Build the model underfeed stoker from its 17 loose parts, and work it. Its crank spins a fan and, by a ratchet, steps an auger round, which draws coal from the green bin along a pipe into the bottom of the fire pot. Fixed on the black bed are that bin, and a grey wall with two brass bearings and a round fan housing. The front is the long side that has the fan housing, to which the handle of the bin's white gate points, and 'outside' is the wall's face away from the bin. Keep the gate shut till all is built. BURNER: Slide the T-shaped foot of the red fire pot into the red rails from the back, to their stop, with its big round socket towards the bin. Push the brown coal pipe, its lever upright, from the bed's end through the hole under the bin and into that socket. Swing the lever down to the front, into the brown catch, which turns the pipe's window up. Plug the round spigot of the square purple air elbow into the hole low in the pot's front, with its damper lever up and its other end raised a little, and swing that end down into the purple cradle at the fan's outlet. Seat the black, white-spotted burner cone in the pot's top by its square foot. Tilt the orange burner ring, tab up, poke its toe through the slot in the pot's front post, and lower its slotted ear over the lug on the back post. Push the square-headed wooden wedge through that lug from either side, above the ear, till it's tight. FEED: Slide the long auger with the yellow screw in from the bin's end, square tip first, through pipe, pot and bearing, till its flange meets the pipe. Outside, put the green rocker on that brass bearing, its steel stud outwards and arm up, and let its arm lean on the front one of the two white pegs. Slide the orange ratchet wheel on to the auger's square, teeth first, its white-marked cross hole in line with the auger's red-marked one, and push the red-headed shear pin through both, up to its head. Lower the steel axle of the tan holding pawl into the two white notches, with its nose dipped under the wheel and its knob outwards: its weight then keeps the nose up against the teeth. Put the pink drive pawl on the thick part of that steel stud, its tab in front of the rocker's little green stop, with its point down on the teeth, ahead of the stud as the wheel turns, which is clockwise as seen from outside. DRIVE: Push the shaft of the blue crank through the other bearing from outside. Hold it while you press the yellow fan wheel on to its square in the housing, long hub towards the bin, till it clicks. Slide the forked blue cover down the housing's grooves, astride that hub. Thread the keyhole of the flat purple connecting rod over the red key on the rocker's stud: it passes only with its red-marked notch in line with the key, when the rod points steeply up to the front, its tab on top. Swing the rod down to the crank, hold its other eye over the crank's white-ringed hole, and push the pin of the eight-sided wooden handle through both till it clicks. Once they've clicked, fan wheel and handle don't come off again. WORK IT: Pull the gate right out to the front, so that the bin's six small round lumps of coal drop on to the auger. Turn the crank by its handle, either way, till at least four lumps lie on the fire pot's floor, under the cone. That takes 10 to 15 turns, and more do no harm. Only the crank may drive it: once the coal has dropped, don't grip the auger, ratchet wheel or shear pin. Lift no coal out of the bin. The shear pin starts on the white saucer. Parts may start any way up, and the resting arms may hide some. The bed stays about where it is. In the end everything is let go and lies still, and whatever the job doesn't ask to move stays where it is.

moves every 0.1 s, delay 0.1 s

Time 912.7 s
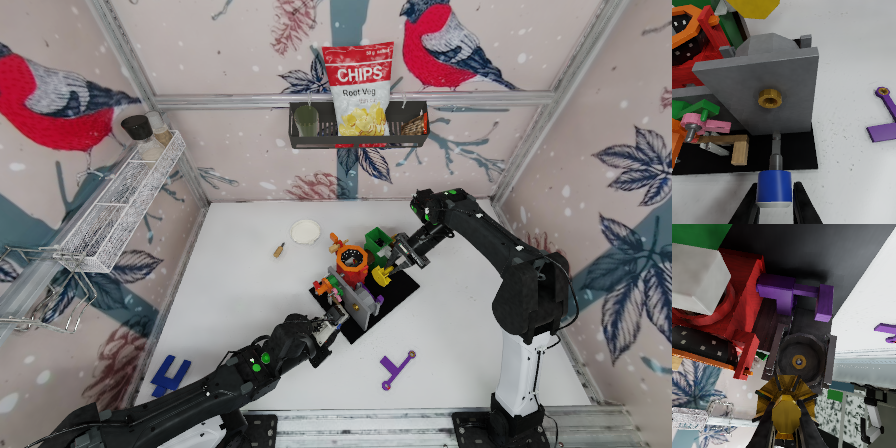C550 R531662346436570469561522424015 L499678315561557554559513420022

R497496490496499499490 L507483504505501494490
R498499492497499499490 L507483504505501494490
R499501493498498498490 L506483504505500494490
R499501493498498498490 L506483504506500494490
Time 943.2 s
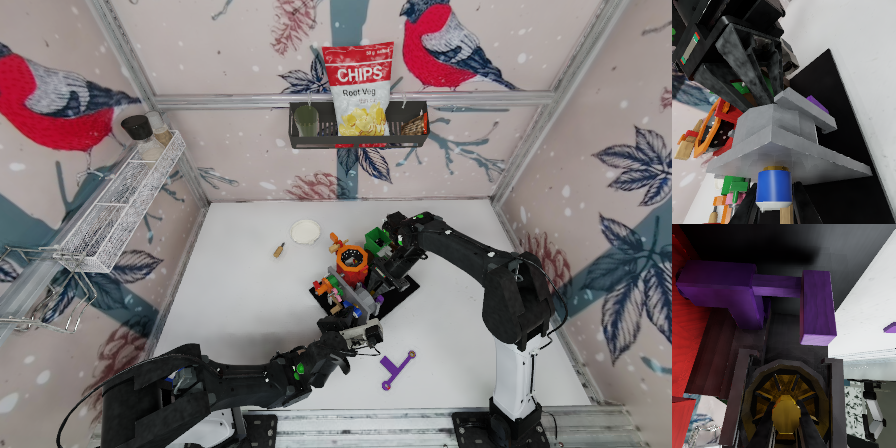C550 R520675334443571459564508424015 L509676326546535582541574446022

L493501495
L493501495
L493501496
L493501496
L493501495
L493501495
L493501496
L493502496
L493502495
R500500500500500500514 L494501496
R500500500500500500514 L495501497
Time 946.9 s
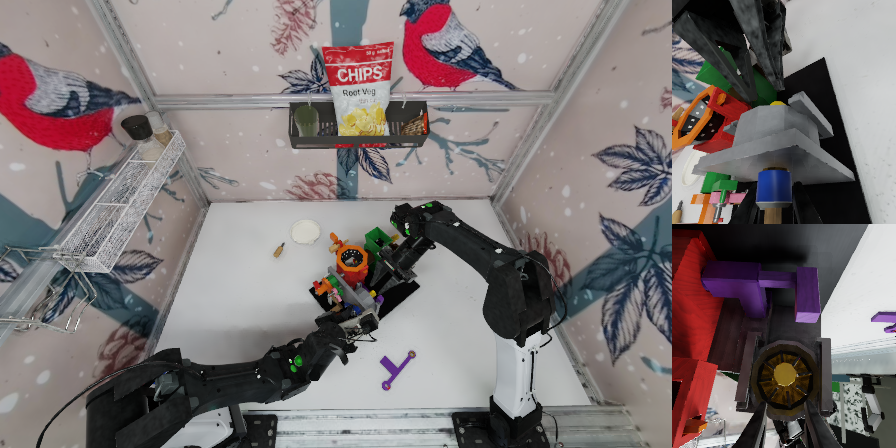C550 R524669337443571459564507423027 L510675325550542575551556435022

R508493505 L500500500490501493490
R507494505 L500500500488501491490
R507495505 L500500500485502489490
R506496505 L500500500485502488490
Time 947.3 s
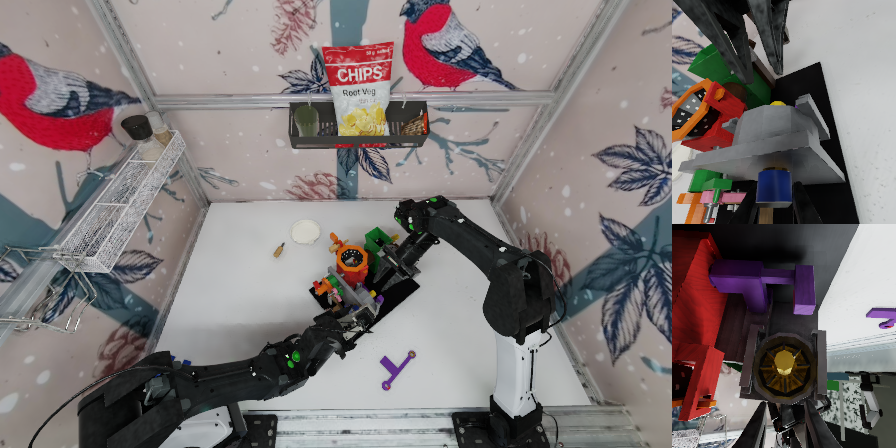C550 R526666338442570458564507423027 L510675325554545571555545430022

R505497504 L500500500482502487490
R503499503 L501500500480502485490
R502500503 L501500500481502486490
R502501503 L501500499483502487490
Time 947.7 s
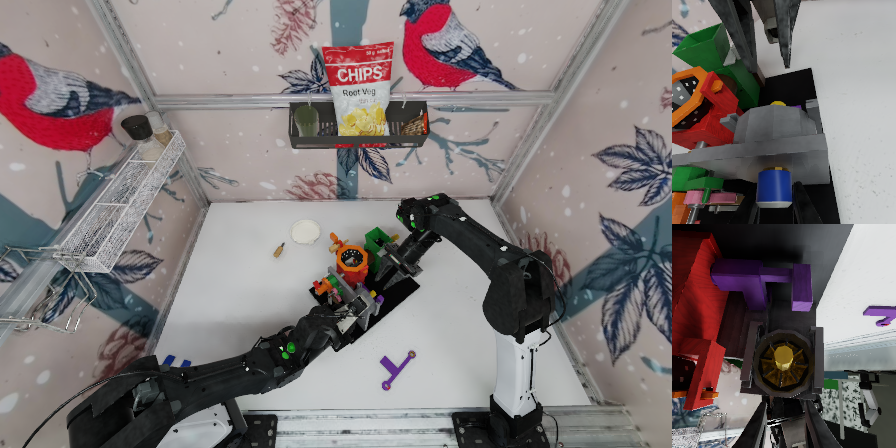C550 R527665338443570458564506423027 L510675325560549563559525424022

R502501504 L501500498489501492490
R502501504 L501500498493501495490
R502501504 L501500498496501497490
R502501504 L501500498497502498490
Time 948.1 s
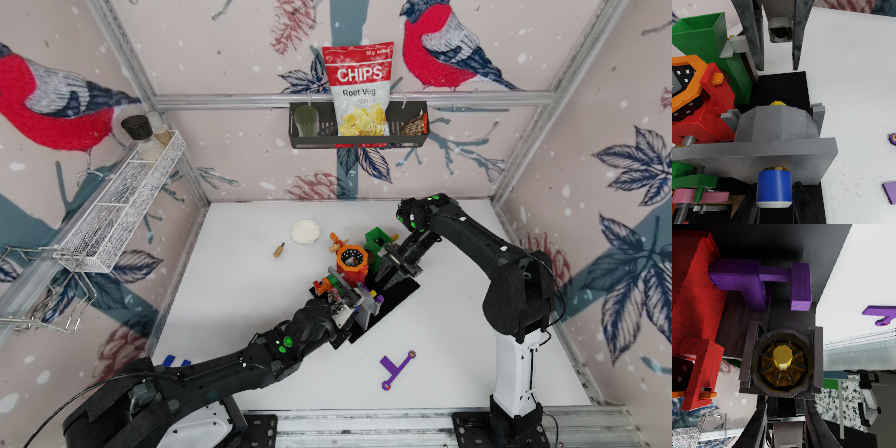C550 R527665338443570458564506423027 L510675325564550558561513422022

R502501504
R502501504
R502501504
R502501504 L501500498
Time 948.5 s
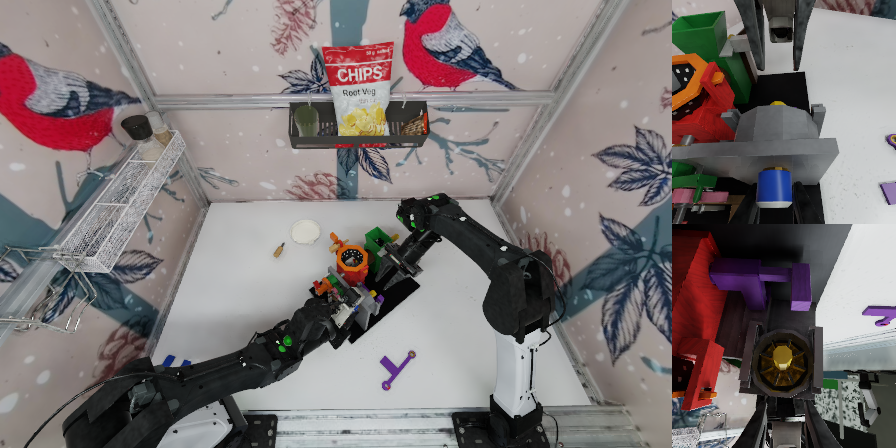C550 R527665339442570458564506423027 L510675325564550558561511422022

R501501504
R501501504 L501500498
R501501503 L501500498
R501501502 L501500498
R501500502
R501500502 L501500498
R501501502 L501500498
R501501502 L501500498
R501501502 L501500498
R501500502 L501500498
R501500502 L501500498
R501500502 L501500498
R501501502 L500500499500501500490
R501501502 L500500500
R501500502 L500500500500500500530
R501500502 L500500500500500500530
R501500502 L500500500500500500524
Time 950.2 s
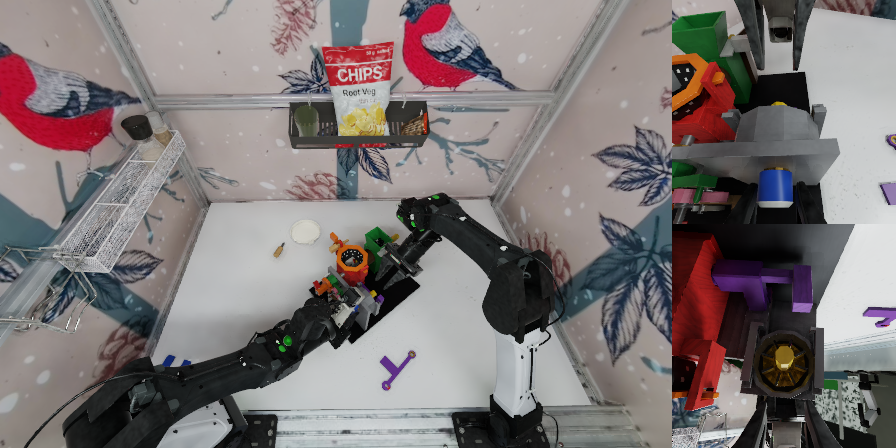C550 R527665339443570458564507423027 L510674326564550559562511423050

R501500502 L500501498
R501500502 L500502497
L500502496
L500502496
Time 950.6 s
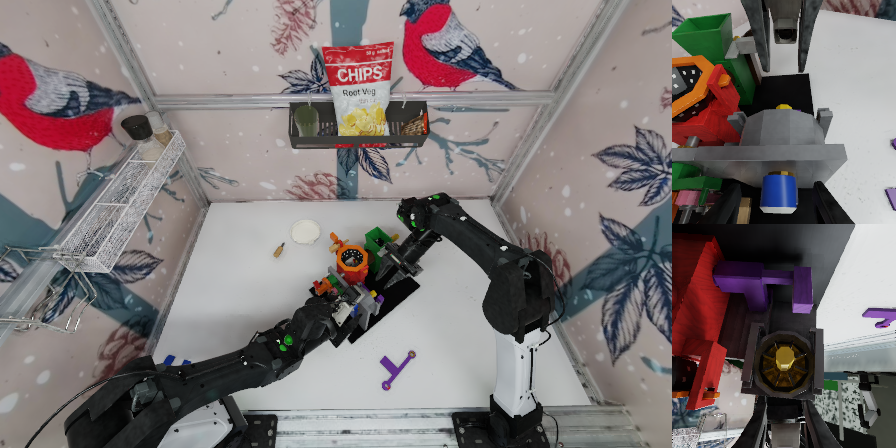C550 R528665339443571458564507423027 L510674326563550559563512423050

L500502496
L500502496
L500502496
L500502496
L500502496
L500502496
L500502496
L500502497
L500502497
L500502497
L499502497
L499502497
L499502497
L499502497
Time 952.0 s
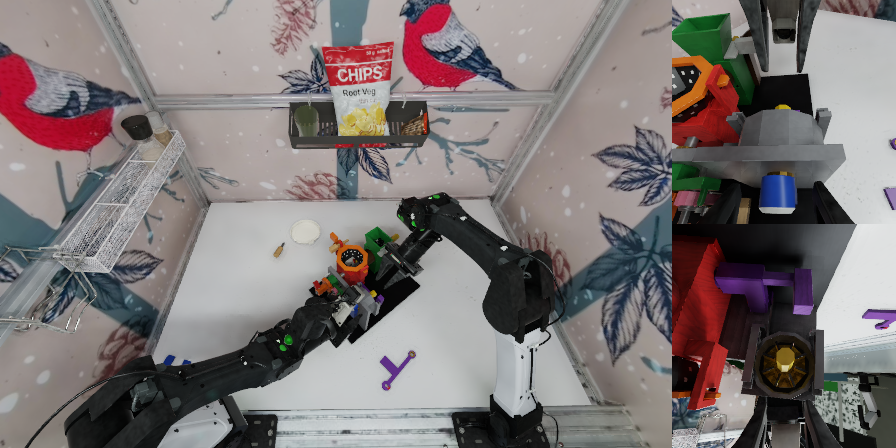C550 R528665339443571459564507424027 L510674326564550559563511423050

L499502497
R499486497504499501500 L494506492498501502500
R499471493508499502500 L488510487497501503500
R499470493508499502500 L488511487497501504500
R501462490512497501500 L485507483497501504500
R501459487514495499500 L484502480497501504500
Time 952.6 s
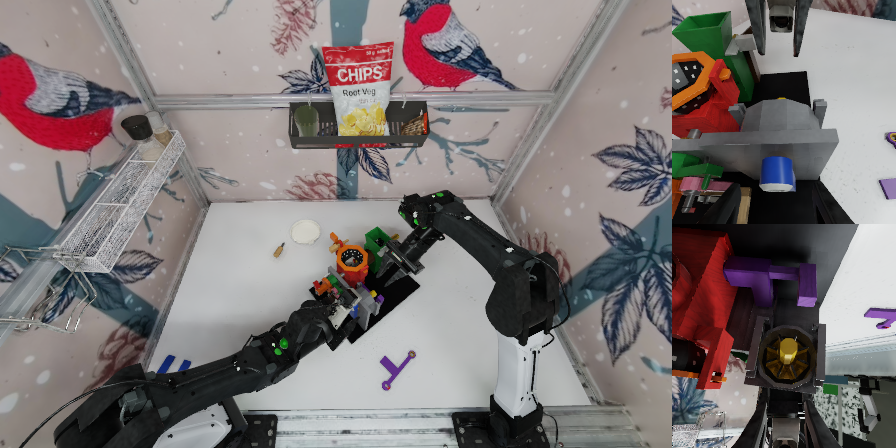C550 R528662340442572462564512424027 L508674324564550559562511423050

R501467485517492497500 L475499477498500503500
R500475485520491496500 L469500477497499504500
R501482488521491496500 L461511480496496505500
R502488492522492496500 L456520482495494506500
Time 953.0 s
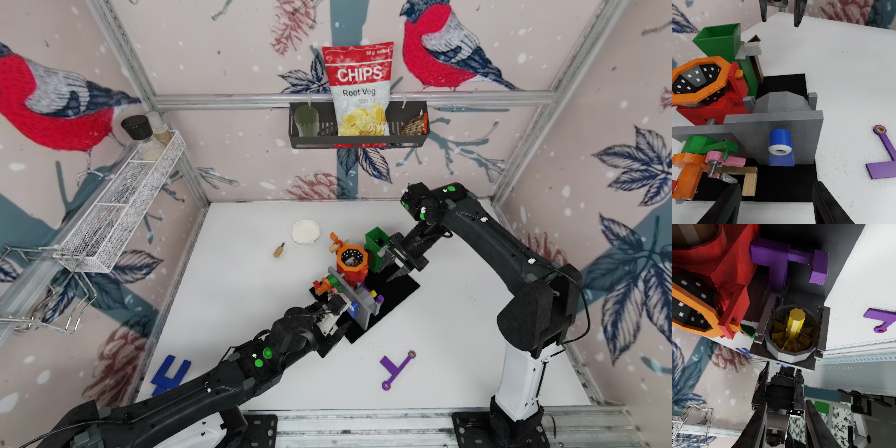C550 R528653338445579472569523431027 L502668319565547560563511423050

R502492495519494497500 L458526486494493507500
R501493497519494498500 L457527487494493509500
R500492499520494498500 L457526488495493510500
R499491499520494499500 L456527488495493510500
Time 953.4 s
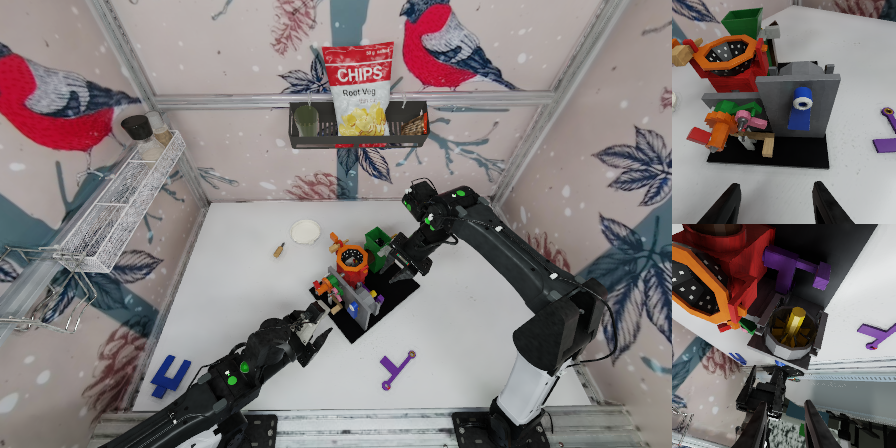C550 R529650336450585482574531440027 L490670316560548564568511428050

R498488499523494499500 L457521487495495514500
R498486499526494499500 L459516486493497518500
R498485499529494499500 L460518485490499523500
R498483501530494500500 L461518485487501527500
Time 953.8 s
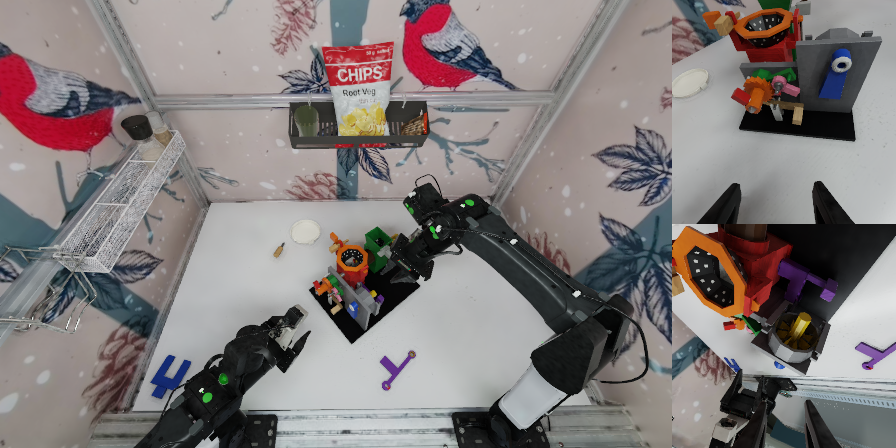C550 R529648335452588496578540451027 L476672314549553569574517434050

R498483503531495501500 L461519484486502528500
R498483506532495501500 L461521483484502528500
R497483506532496501500 L460521482482502527500
R496480507533497502500 L460519481480502526500
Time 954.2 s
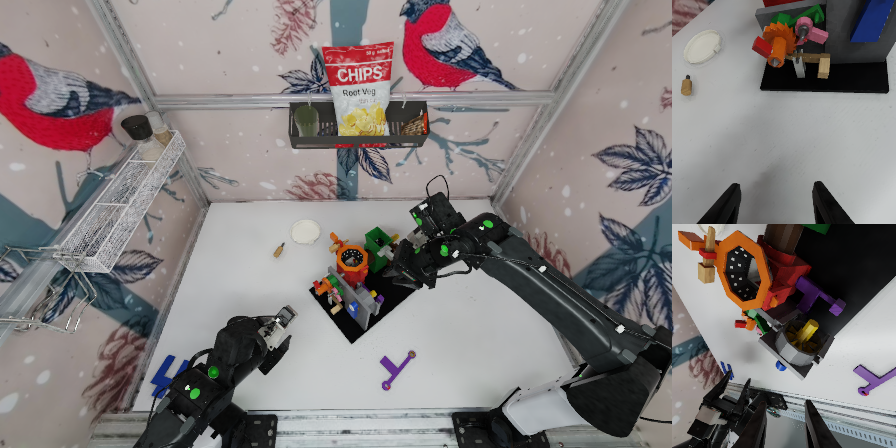C550 R529645333453586517581551470027 L462675312530572563570528435050

R496479507533498503500 L460517481479501523500
R497477507533498504500 L460516480478501521500
R497476508533499505500 L460515480477500519500
R496475508534500506500 L461514480475500516500
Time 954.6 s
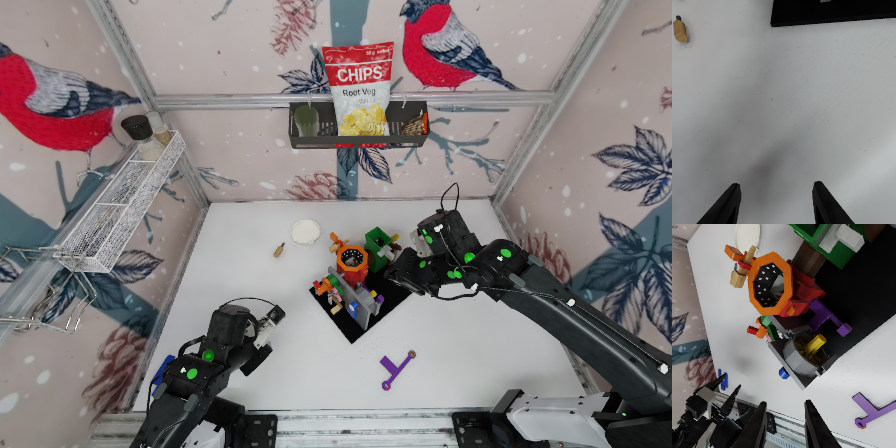C550 R530643332451580535581556485027 L450679310512585551568530434050

R496473508534501507500 L462512480474500513495
R496471507534502508500 L462511480474499510495
R497468507534503510500 L463511480473499506500
R498466506534504511500 L465510480473498503500
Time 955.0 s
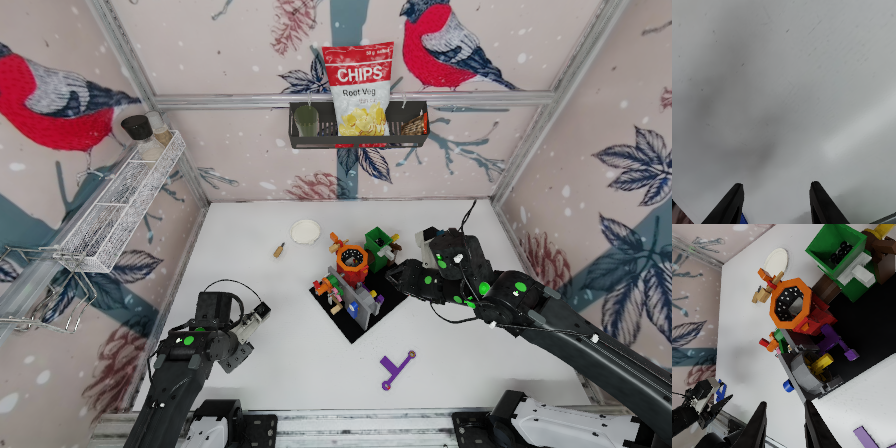C550 R530640332448567554580560502027 L436682306497596529571523433046

R499466511530506511500 L465510480473497499500
R500465516527507510500 L466509480475496497500
R500463524522508510500 L464507483482493496500
R501464526517508509500 L464507485487490497500
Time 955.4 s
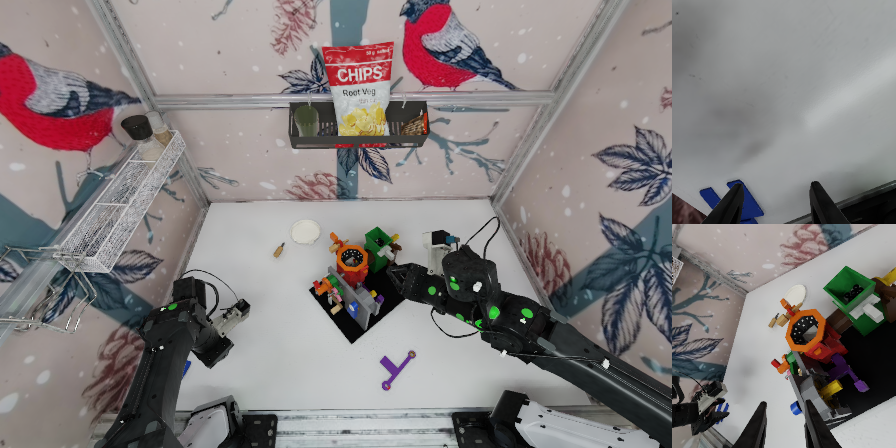C550 R530634335448548571577563514027 L421685303495600503579506439046

R501470520512506507500 L476504488491493498500
R500478514509505505500 L476504489494491498500
R500479509508503505500 L476504489496489499500
R500478506508502506500 L476504489496488499500
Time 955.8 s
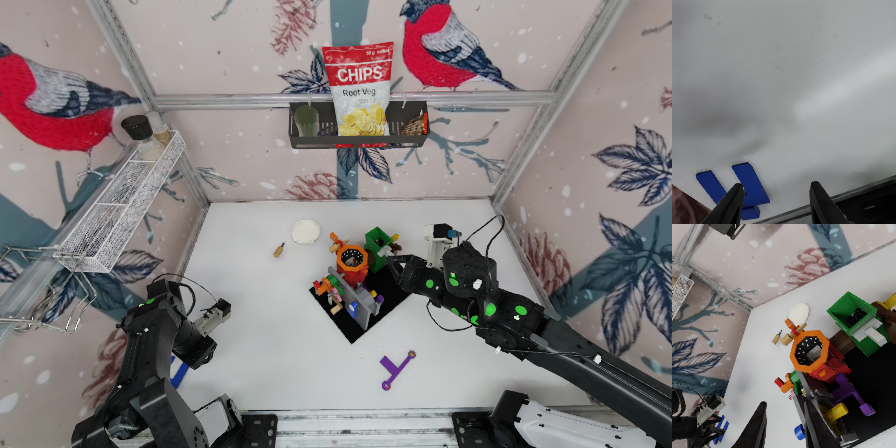C550 R530632338449544574576563515027 L413687301497600499586502449046

R498483504506501505500 L481504491496490498500
R496488503504500504500 L484503493496492498500
R496491502503499503500 L485503492496492498500
R495492501502499503500 L488503492497494498500
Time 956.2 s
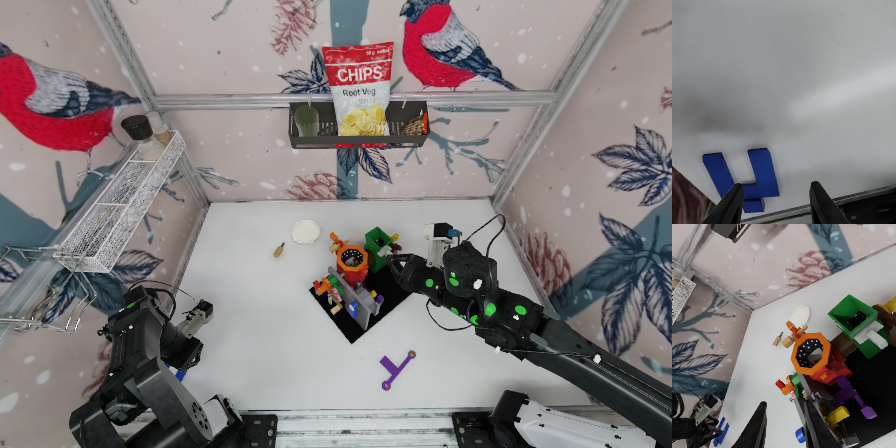C550 R530632338449543575576563515027 L405688300497600498592502461046

R495492500502498503500 L492503492497495498500
R495492500502498503500 L494502493497496498500
R496491500502498503500 L496501493496496498500
R496490500503499503500 L496501492496495497500
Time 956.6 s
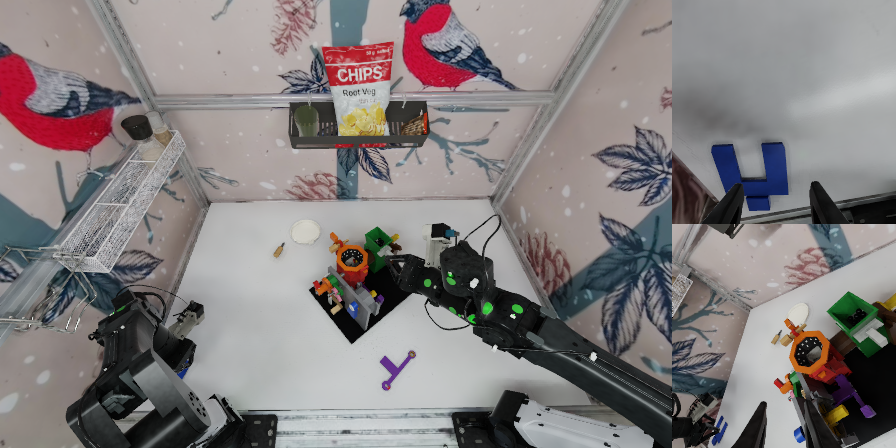C550 R529633339449544574577563515027 L402689299496600498595503467046

R497489500503499504500 L495500491496494497500
R497488501503499504500 L497500491496494497500
R497488500503499504500 L500500493496496497500
R498488501503500504500 L503500494496498497500
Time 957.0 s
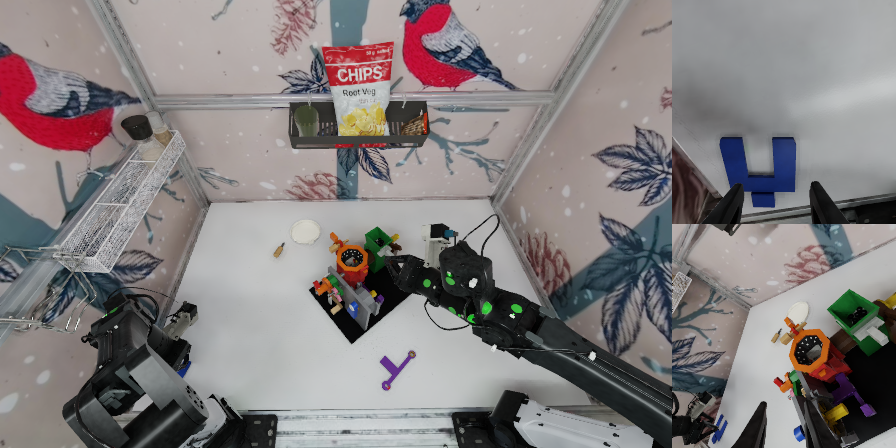C550 R529634338449545573577563515027 L399689298496600498596503472046

R498488501503500504500 L504501494496498497500
R498488501503500504500 L505501494496498497500
R497488501503499504500 L505500494496498497500
R497488501503499504500 L505501493495499497500
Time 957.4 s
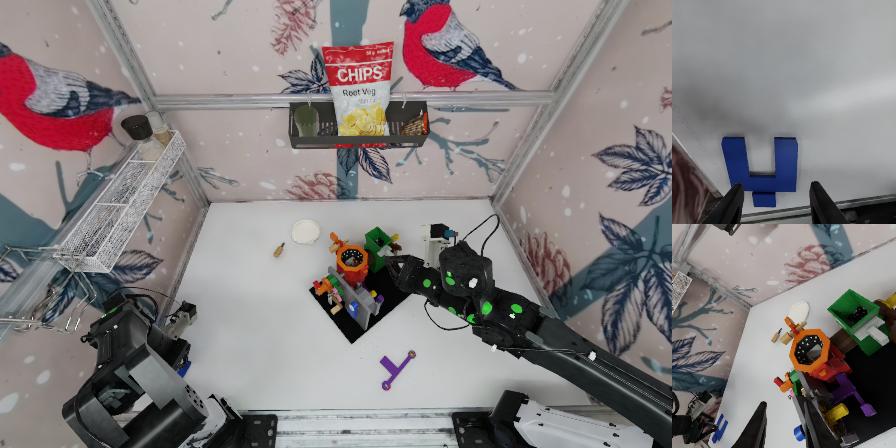C550 R529634338449545573577563515027 L399689298496600498596503473046

R498488501503500504500 L505501493495499497500
R498488501504500504500 L505501493495499497500
R498488501504500504500 L505500494496499497500
R498488501503500504500 L505500494496499497500
R498488501503500504500 L505500494496499497500
R498488501503500504500 L505500494496499497500
R498488501503500504500 L505500494496499497500
R497488501503500504500 L510506488493499494500
R498488501503500504500 L514512483491499492500
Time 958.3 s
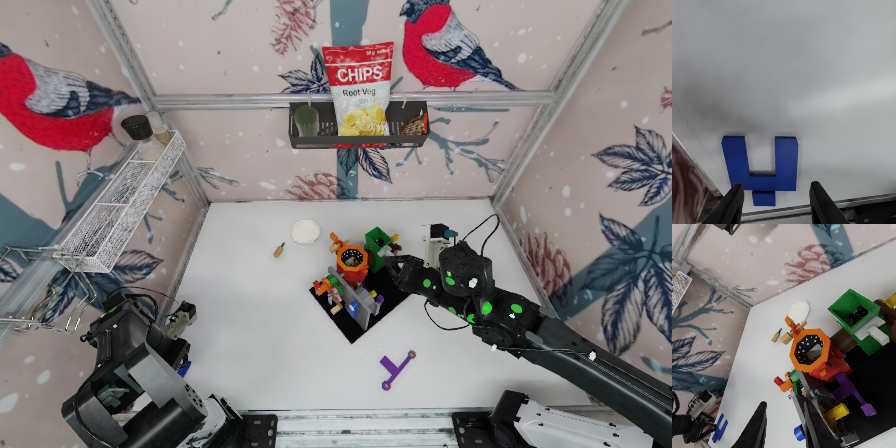C550 R529633338449545573576563515027 L399689298497600496596502474046

R498489501503500504500 L512519484493500493500
R498490501503500503500 L509523486495500495500
R498490501503500503500 L507521488496501497500
R498490501503500503500 L504519492
